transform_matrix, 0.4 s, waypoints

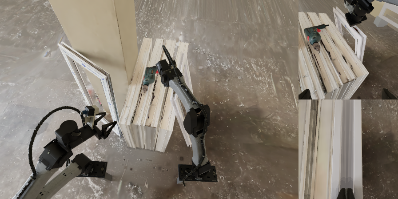R 489 -187 796, 52 -41 -75, -20 -91 36, 4. L 178 154 910, 69 -68 -26, -63 -73 26, 81. Camera -118 -38 1593, 51 1 -86, 3 -100 1
right matrix: 0.833 -0.198 0.516 0.489 0.034 -0.913 -0.406 -0.187 0.552 0.356 -0.754 0.796; gripper: 0.004
left matrix: 0.363 -0.627 0.689 0.178 0.018 -0.735 -0.678 0.154 0.931 0.259 -0.256 0.910; gripper: 0.081

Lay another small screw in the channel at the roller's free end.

right matrix: 0.824 -0.203 0.529 0.489 0.029 -0.917 -0.398 -0.186 0.566 0.343 -0.750 0.801; gripper: 0.000
left matrix: 0.365 -0.627 0.688 0.178 0.016 -0.735 -0.678 0.154 0.931 0.259 -0.258 0.910; gripper: 0.082
